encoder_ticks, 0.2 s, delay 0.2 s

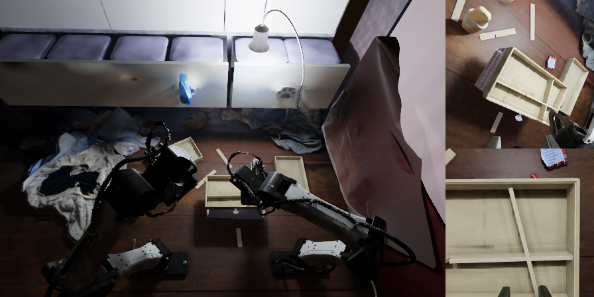R joints 54 73 66 -68 19 52, 196 -78 180, 42 0 -91, -1 -100 -1, 21. L joints -44 61 93 -88 -10 -77, 166 133 338, 52 -26 -81, 44 -74 52, 32. Camera -132 49 943, 56 -2 -83, -1 -100 2
2660,2878,2797,1280,2269,2635,21,1549,2741,3112,1045,1930,1173,32

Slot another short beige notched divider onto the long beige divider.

2588,3095,3043,1284,2103,2723,28,1549,2741,3112,1045,1930,1173,33
